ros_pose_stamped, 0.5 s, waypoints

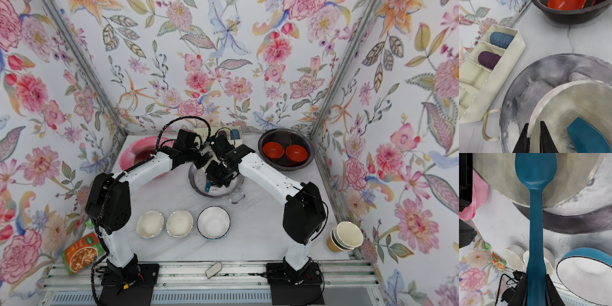R 297 11 183, 10 51 -85, -34 -79 -51, 19. L 448 25 165, 51 -53 -67, -83 -50 -24, 10. Camera -125 -64 872, 64 0 -77, -1 -100 0
right_pose: {position: {x: 0.2971, y: 0.0114, z: 0.1825}, orientation: {x: -0.945, y: 0.182, z: 0.001, w: 0.272}}
right_gripper: {position: 0.0190}
left_pose: {position: {x: 0.4481, y: 0.0248, z: 0.1651}, orientation: {x: 0.771, y: -0.491, z: 0.393, w: 0.095}}
left_gripper: {position: 0.0102}

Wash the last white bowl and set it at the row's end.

right_pose: {position: {x: 0.3263, y: -0.0068, z: 0.2096}, orientation: {x: -0.937, y: 0.211, z: -0.101, w: 0.259}}
right_gripper: {position: 0.0000}
left_pose: {position: {x: 0.4483, y: 0.0201, z: 0.1720}, orientation: {x: 0.767, y: -0.491, z: 0.401, w: 0.097}}
left_gripper: {position: 0.0000}
